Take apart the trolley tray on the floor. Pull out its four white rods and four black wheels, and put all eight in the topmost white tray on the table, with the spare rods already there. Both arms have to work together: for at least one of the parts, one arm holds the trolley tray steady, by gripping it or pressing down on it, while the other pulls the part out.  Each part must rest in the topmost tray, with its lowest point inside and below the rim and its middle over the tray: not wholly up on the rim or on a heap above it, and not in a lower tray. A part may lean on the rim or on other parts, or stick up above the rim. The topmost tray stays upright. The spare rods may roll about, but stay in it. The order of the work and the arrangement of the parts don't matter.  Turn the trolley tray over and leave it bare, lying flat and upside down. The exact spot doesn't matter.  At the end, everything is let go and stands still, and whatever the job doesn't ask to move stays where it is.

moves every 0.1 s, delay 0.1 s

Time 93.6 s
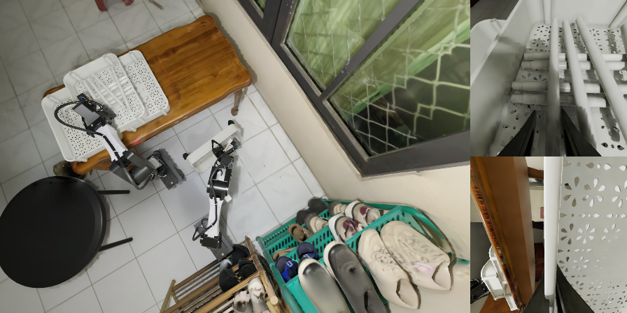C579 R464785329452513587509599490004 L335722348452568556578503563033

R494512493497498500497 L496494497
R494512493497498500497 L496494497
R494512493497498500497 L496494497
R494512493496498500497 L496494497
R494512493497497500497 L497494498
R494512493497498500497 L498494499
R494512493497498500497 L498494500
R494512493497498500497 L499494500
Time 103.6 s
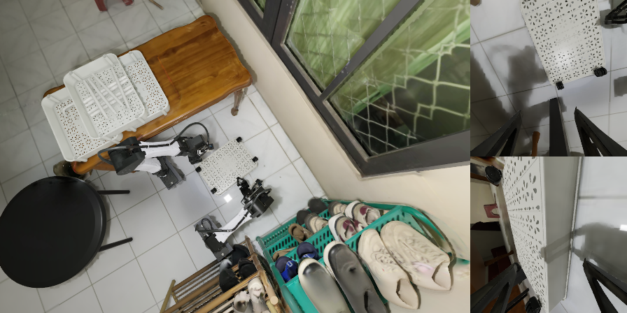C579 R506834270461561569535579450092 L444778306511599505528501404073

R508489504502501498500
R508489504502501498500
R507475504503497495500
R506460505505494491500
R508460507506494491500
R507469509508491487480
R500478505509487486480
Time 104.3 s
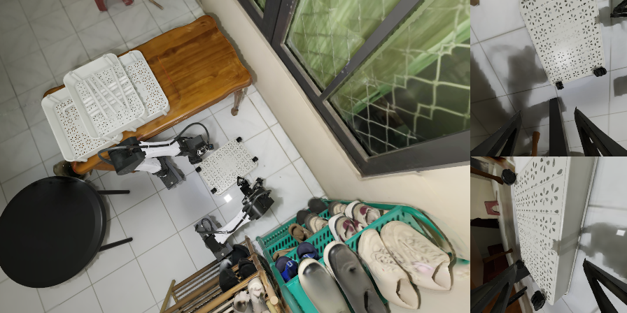C579 R509825272462561570544578456082 L444778306511599505528501404073

R495483504509484484470
R495484506511482482480
R495483510512481481471
R493483511513480481479
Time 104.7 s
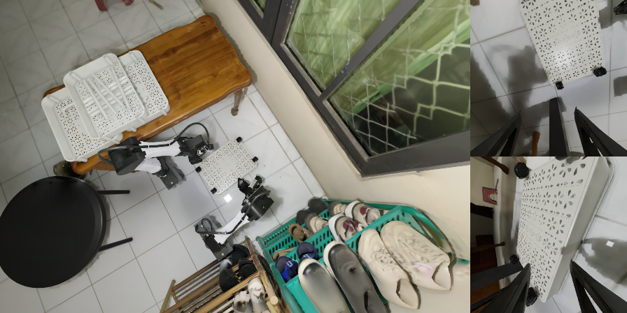C579 R507823272460561569561574470042 L444778306511599505528501404073

R491482513513480482470
R489482514514480483480
R488481516514480484479
R487479517515480485487
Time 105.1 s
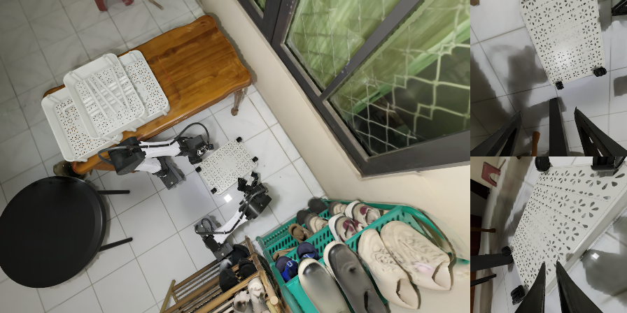C579 R504821275457561567576564490001 L444778306511599505528501404073

R486479520516479485500
R486478522517479485500
R487480523516480486500 L496513494498494503500
R489481523516481486500 L492527488495489505500
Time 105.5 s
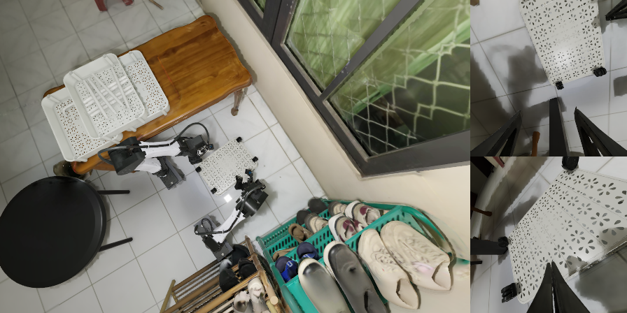C579 R498819279452560564584553513000 L444779306511599504528501404073

R493482521514485489500 L489528487495487506500
R493484520514485489500 L489529486495485507500
R493485521514485489500 L493531486496483507500
R493486519513486490500 L492530487496484507500
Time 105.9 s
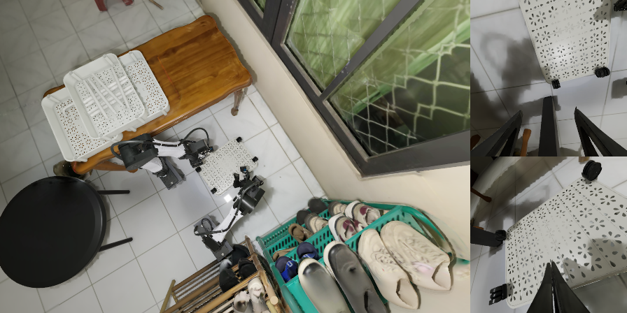C579 R496818283450559563586541530000 L442790301504600500539499408073

R491489518511486490500 L491532486495484509500
R491492516511487491500 L495534486496485508500
R491494517511486490500 L497537485496486509500
R490499515510487490500 L499537488497487507500
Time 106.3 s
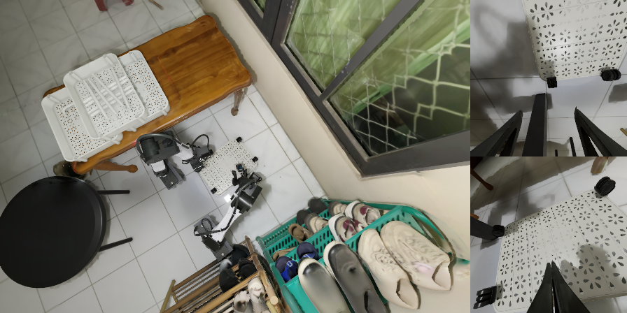C579 R493818287448559562585529545000 L437802295492600494551499414073

R490503514510487490500 L503537491498488505500
R488508510508487490500 L504538493499490504500
R487518509507487490500 L503539494499492503500
R487525508507487490500 L502541496500494502500
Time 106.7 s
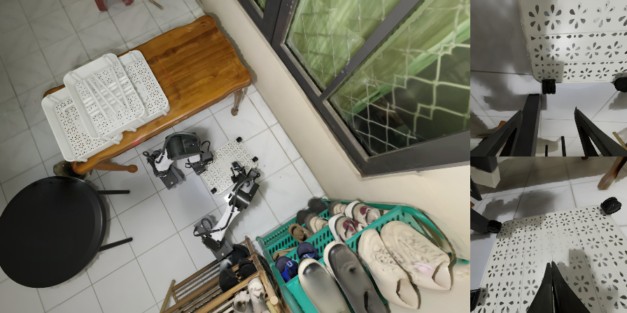C579 R491819291446559560580515558000 L436816291487599491559501419073

R488527506506488491500 L501536498500496501500
R491530504505491493500 L500533499
R495532503504493494500 L501531500
R496530501503496497500 L502521501
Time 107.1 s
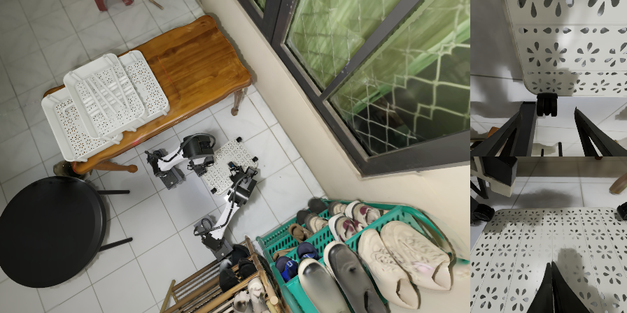C579 R488828293445560558575506566000 L435828290486599491561501421073

R496526500502497498500 L502510501
R497522497499499498500 L505503502
R498520495497500498500 L507502502
R498521493495501497500 L506502502
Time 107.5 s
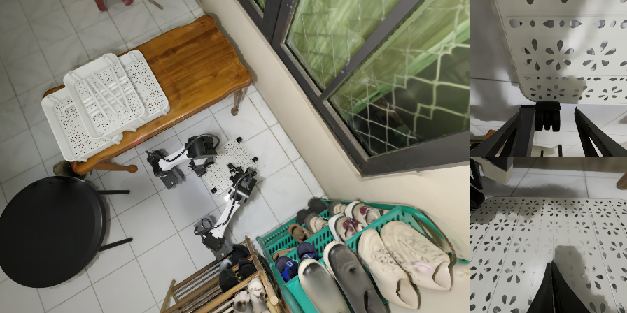C579 R488834293444560558574505567000 L435830290486598490561501421073

R498525490493501496500 L504502502
R498528487491502496500 L503502502
R498530485491502495500 L503502502
R498532483489502494500 L503501502
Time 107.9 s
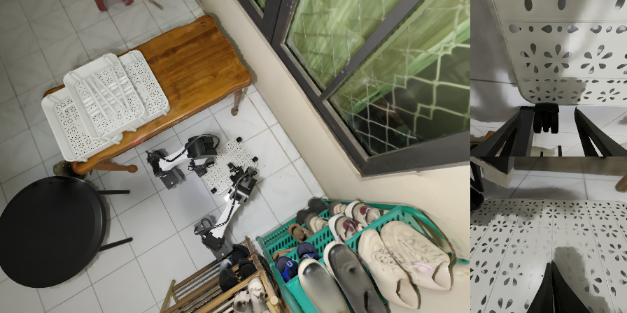C579 R488834294444559558574504567000 L435830290486599491561501421073

R498535481488503494500 L502501501
R498537479488503493500 L502501501
R499540478487503493500 L502501501
R498541476486504492500 L502501501
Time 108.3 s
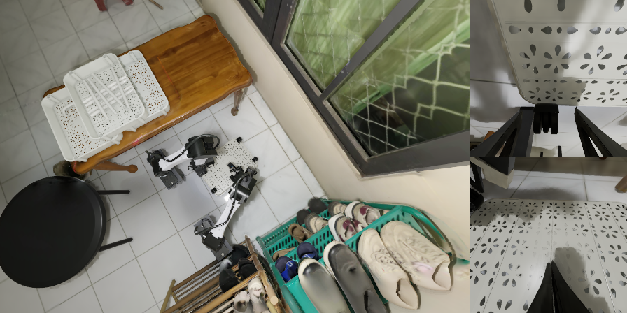C579 R488834294443558558574504568000 L435830290486599491561501421073

R498541476486504492500 L502501501
R498541475485504492500 L502501501
R498541475485504492500 L502501501
R499541475485504492500 L501501501
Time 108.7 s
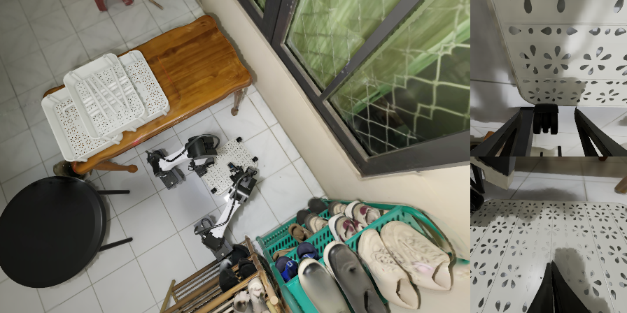C579 R488834294443558558573504568000 L436831290486599491561501421073

R499541475485504492500
R499541475485504492500
R499541475485504492500
R499541476485504492500
R499541476486504492500 L499502502501500500484
R499541476486504491500 L497505503501500500484
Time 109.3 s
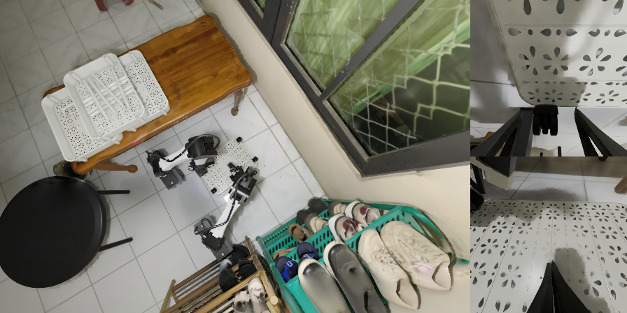C579 R488834294443558559573504568000 L436831290487599491562501421066

R499541475485504492500 L497504503500500500460
R498541475485504492500 L497502502500500501460
R499541475485504492500 L499500502500500500460
R499541475485504492500 L501500501499500499470
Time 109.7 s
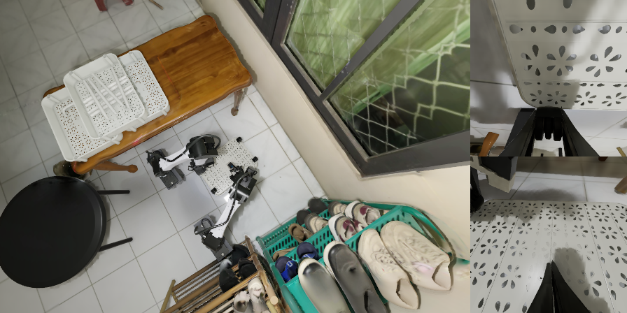C579 R488834294443558559573504568000 L435832291486599492561502421031

R499541475485504492500 L501500501499500499470
R499541475485504492500 L501500501499500499470
R499541475485504492500 L501490500
R499540476486504491500 L501480500
R499540476486504491500 L504463501
R498541475485504492500 L505448501
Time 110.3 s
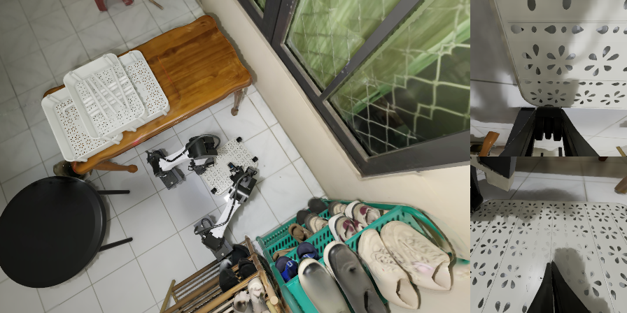C579 R488834294443557559573504568000 L434828291485598491561503421031

R498541475485504492500 L509440511501497497490
R499541475485504492500 L512437520502494498490
R498541475485504492500 L510437531505490498490
R499541475485504492500 L508438537507489497490
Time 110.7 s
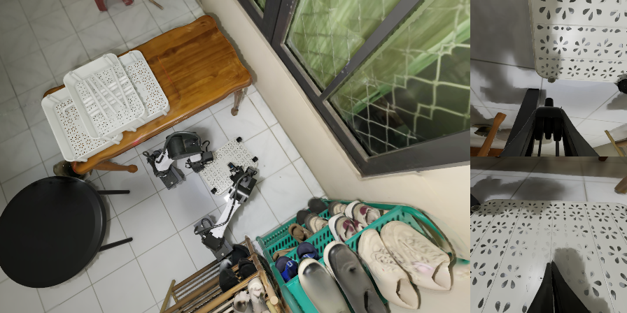C579 R488834294443557559573504568000 L434807293482598489566504425031

R499541475485504492500 L507439541509488496490
R499541475485504492500 L506438543510488495490
R499541475485504492500 L503437542511488494490
R499540475485504491500 L500436541512489493490
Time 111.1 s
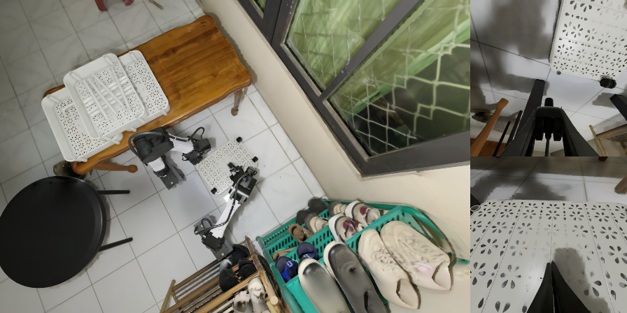C579 R488834294443557559573504568000 L433786303484598491578507437031

R499540476485504491500 L499435540513489490490
R499541475485504492500 L499434539515489488490
R499541475485504492500 L498432537516489486490
R499541476486504491500 L497431535517490485490
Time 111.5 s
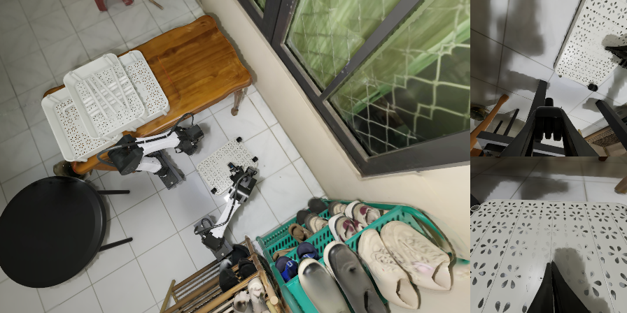C579 R488834294443557559573504568000 L432766313495600500586505450031

R499541475485504491500 L495431532519490485490
R499541475485504492500 L493432530519490485490
R498541475485504492500 L490434527520489485490
R499541475485504492500 L487435526520489486490
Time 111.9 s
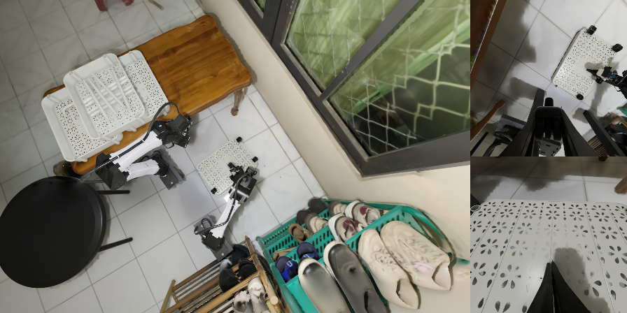C579 R488834294443557559573504568000 L430745321511598518592497462031

R499541475485504492500 L484437523520489487490
R499541475485504492500 L481439523520488488490
R499541475485504492500 L477442522520487490490
R499541475485504491500 L474445522520486491490
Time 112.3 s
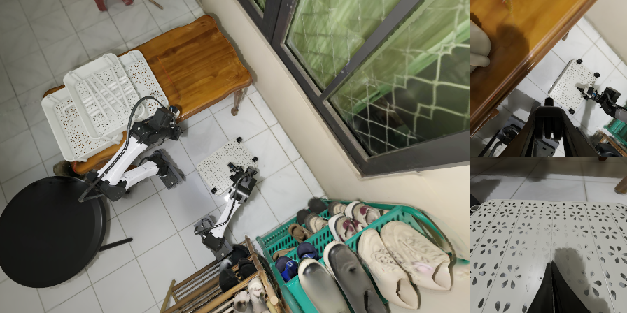C579 R488834294443557559573504568000 L425726328520590539596489475031

R499541476485504491500 L471449523519485493490
R499541475485504492500 L468451525519483495490
R499541475485504492500 L465453529519482497490
R499540476486504491500 L462455530518481499490
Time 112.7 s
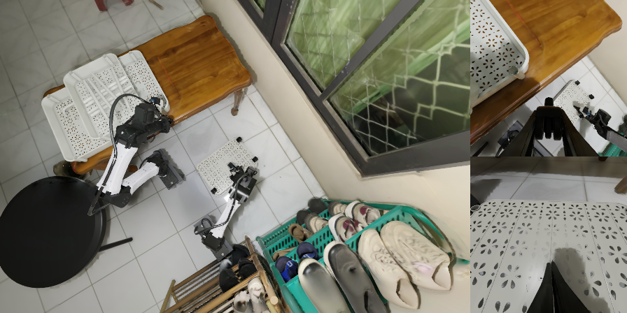C579 R488834294443557559573504568000 L417712337518579559598484491031

R499541476486504491500 L460461528515482501490
R498541475485504492500 L462466527513484502490
R499541475485504492500 L464472525511485503490
R499541475485504492500 L464475524510486504490
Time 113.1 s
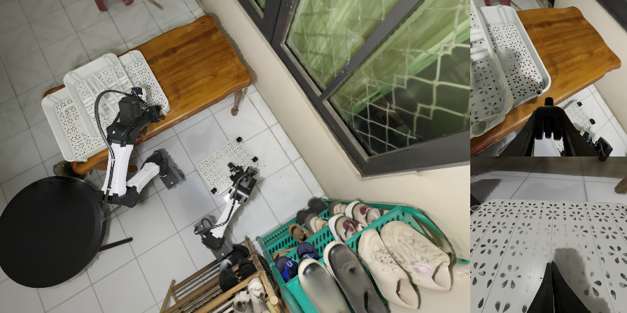C579 R488834294443557559573504568000 L406703347506570571598483508031

R498541475485504492500 L463475524510486504490
R499541475485504492500 L461474525509486505490
R499541475485504492500 L470479517507490504490
R499541475485504492500 L469481517507490505490
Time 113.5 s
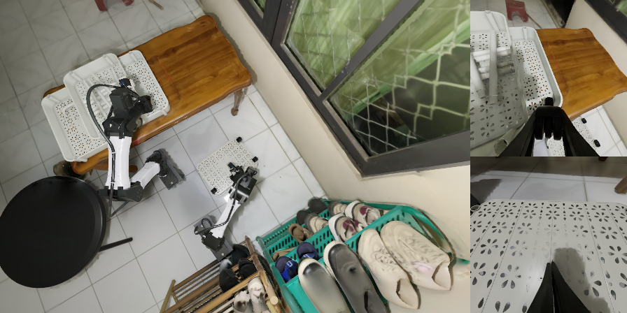C579 R488834294443557559573504568000 L396699356495566575596483521031

R499541475485504491500 L466482519507490505490
R499541475485504491500 L461479523508488505490
R499541475485504492500 L469482516506491505490
R499541475485504492500 L469484516505491505490
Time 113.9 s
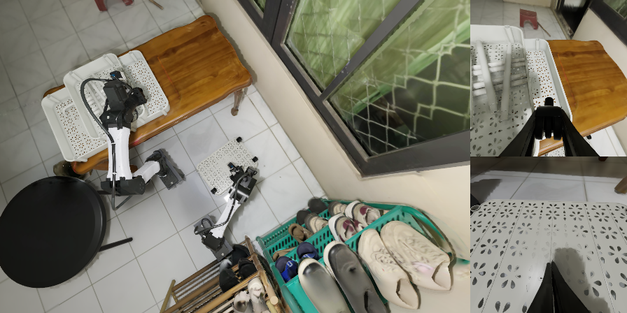C579 R488834294443557559573504568000 L387698364486563577594484530031

R499541475485504492500 L465483519506491505490
R499541475485504492500 L459483523506489505490
R499540476485504491500 L468486515504492505490
R499540476485504491500 L469488515504492505490
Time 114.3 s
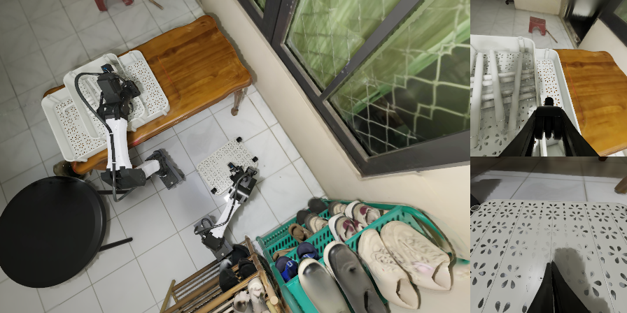C579 R488834294443557559573504568000 L378698371479561577591485538031

R499541475485504491500 L465486517506492506490
R499541475485504492500 L458488521505491506490
R499541475485504492500 L467490513503493505490
R499541475485504491500 L467492514503493505490
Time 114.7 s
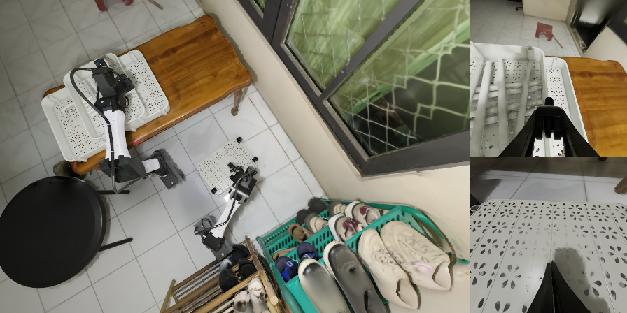C579 R488834294443557559573504568000 L369699379472558576589485544031

R499540475486504491500 L464491516505493505490
R499541475485504492500 L458493519505492506490
R498541475485504492500 L467495512502493505490
R499541475485504492500 L468497511502494505490
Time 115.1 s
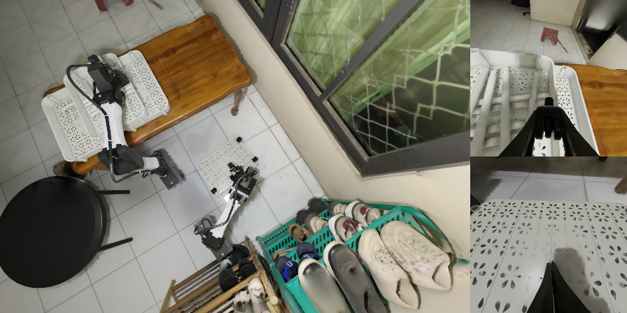C579 R488834294443557559573504568000 L360702385466556575586486549031

R499541475485504492500 L463495513504493506490
R499541475485504492500 L457498515504492506490
R499541475485504492500 L466499510502494505490
R499541475485504491500 L468503508501494504490
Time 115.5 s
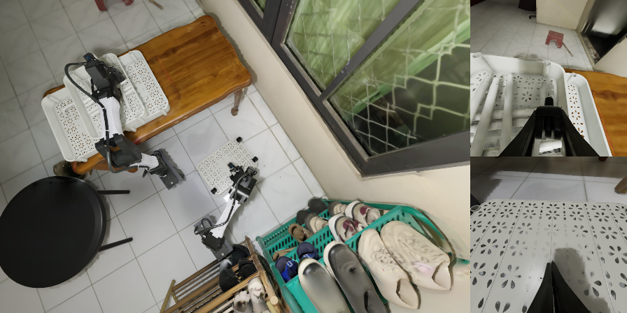C579 R488834294443557559573504568000 L350706391461555574584487553031

R499540475485504491500 L469501507503495505490
R499541475485504492500 L468503507503494505490
R499541475485504492500 L474503502501495504490
R499541475485504491500 L480507499500496504490
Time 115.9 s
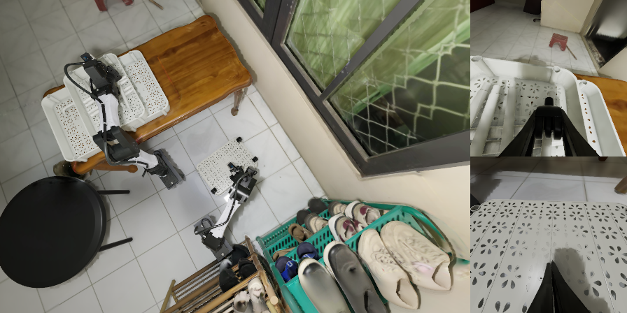C579 R488834294443557559573504568000 L344710395458552574582486556031

R499541475485504491500 L483507497500497504490
R499541475485504492500 L485511495499497503490
R499541475485504492500 L486516494497497502490
R499541475485504492500 L488514494497497502490
